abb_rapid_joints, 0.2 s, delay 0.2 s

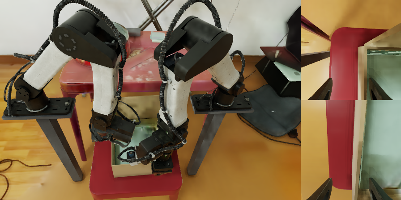R joints 123 133 39 11 4 29, -139 -73 -165, -1 15 -99, 100 7 0, 59. L joints -107 135 38 -4 -22 -113, 5 111 -160, 42 6 -91, 6 -100 -4, 59. Camera -457 0 516, 69 -8 -72, -7 -100 4
T_ROB_R: MoveAbsJ [123.1,133.2,39.2,11.1,4.5,28.6], vmax, fine, tool0;
T_ROB_R: g_MoveTo 58.9;
T_ROB_L: MoveAbsJ [-107.5,135.5,37.8,-3.9,-22.4,-113.0], vmax, fine, tool0;
T_ROB_L: g_MoveTo 58.8;

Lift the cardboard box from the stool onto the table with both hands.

T_ROB_R: MoveAbsJ [122.4,134.2,38.1,13.2,4.5,28.9], vmax, fine, tool0;
T_ROB_R: g_MoveTo 58.7;
T_ROB_L: MoveAbsJ [-106.2,136.5,39.0,-1.0,-22.2,-110.9], vmax, fine, tool0;
T_ROB_L: g_MoveTo 58.0;
